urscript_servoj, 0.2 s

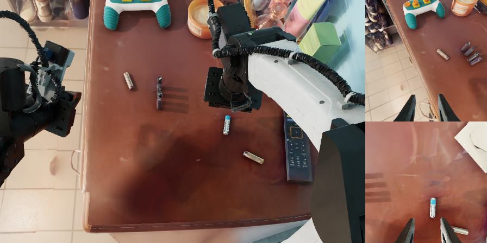R joints 15 99 68 -50 6 26, 332 -158 78, 18 -6 -98, -19 -98 2, 34. L joints -8 69 33 -7 13 11, 326 148 122, 68 -32 -66, -42 -91 1, 30. Camera 10 -6 732, 39 -8 -92, -4 -100 7
servoj([0.2630, 1.7250, 1.1813, -0.8707, 0.0996, 0.4483]) # right
rq_move(164) # right
servoj([-0.1380, 1.1992, 0.5794, -0.1229, 0.2226, 0.1942]) # left
rq_move(174) # left

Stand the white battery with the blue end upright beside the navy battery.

servoj([0.2103, 1.8619, 1.3128, -1.0474, 0.0020, 0.3938]) # right
rq_move(165) # right
